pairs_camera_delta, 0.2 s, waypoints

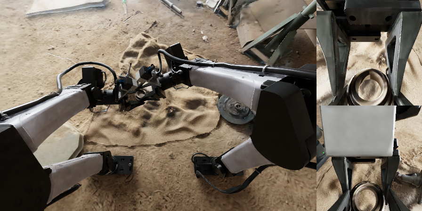R -69 -51 472, -89 34 29, -23 -90 36, 52. L -77 -37 494, 88 -4 47, 24 90 -37, 56. Camera 589, 0 -38 -93

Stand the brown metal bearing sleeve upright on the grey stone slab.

R: position x=+10 y=+0 z=-1 rotation rx=-1.0 ry=+0.8 rz=+0.2 grip=+1 | L: position x=-5 y=+1 z=-1 rotation rx=+0.7 ry=+0.4 rz=+0.4 grip=-9
